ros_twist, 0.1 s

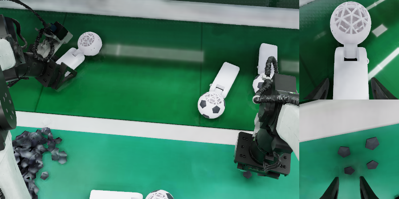R 239 -198 31, -2 1 -100, -18 -98 0, 33. L 480 271 13, 54 -43 -72, -60 -80 2, 67. Camera -20 -5 709, 52 5 -85, 10 -100 0

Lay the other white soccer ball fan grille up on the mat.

right_twist: {linear: {x: 0.000, y: 0.000, z: 0.000}, angular: {x: 0.00, y: 0.00, z: 0.00}}
right_gripper: {position: 0.033}
left_twist: {linear: {x: 0.000, y: 0.000, z: 0.000}, angular: {x: 0.00, y: 0.00, z: 0.00}}
left_gripper: {position: 0.064}
